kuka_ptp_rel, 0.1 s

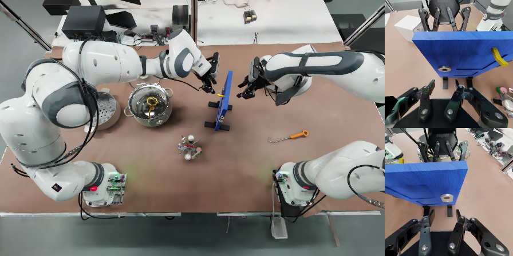R joints 35 -9 -7 -147 53 151 -92, 426 -231 218, 11 53 -84, 98 -21 -1, 58. L joints -39 32 -13 -93 -32 141 76, 452 -93 212, -12 -53 -84, -98 21 1, 57. Camera -51 22 935, 35 1 -94, 0 -100 -1

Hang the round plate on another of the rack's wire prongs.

R: GRIP(58.1)
L: PTP_REL {A1 -0.29, A2 0.51, A3 0.07, A4 0.50, A5 0.10, A6 0.09, A7 -0.18}
L: GRIP(57.7)
